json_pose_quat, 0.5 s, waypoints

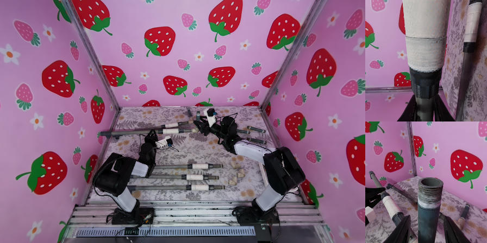R 423 -32 236, 64 77 -8, 76 -64 -6, 46. L 408 230 150, 100 2 -6, -6 -1 -100, 22. Camera -133 45 894, 64 1 -77, -1 -100 -2
{"right": {"position": [0.423, -0.032, 0.236], "rotation": [0.307, -0.673, -0.291, -0.607], "gripper": 0.046}, "left": {"position": [0.408, 0.230, 0.150], "rotation": [0.489, -0.522, 0.506, -0.481], "gripper": 0.022}}

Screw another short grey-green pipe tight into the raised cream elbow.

{"right": {"position": [0.425, -0.031, 0.242], "rotation": [0.313, -0.677, -0.281, -0.605], "gripper": 0.032}, "left": {"gripper": 0.000}}
